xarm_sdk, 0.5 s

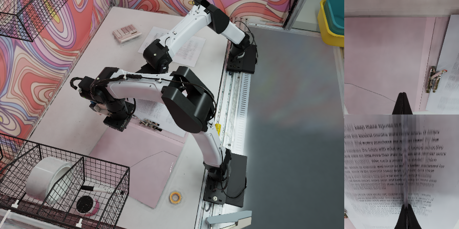R 279 54 37, -1 -4 -100, -17 -98 4, 2. L 361 238 96, -2 0 -100, -18 -98 0, 0. Camera 101 560 810, 13 -49 -86, -97 -25 0
right.set_servo_cartesian([279.4, 53.6, 36.9, 177.9, 0.4, -9.7])
right.set_gripper_position(19)
left.set_servo_cartesian([361.1, 238.4, 96.2, 179.7, 1.0, -10.2])
left.set_gripper_position(0)

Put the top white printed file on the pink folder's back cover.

right.set_servo_cartesian([278.0, 53.8, 22.8, 177.1, 1.0, -9.8])
right.set_gripper_position(0)
left.set_servo_cartesian([361.1, 238.4, 96.2, 179.7, 1.0, -10.1])
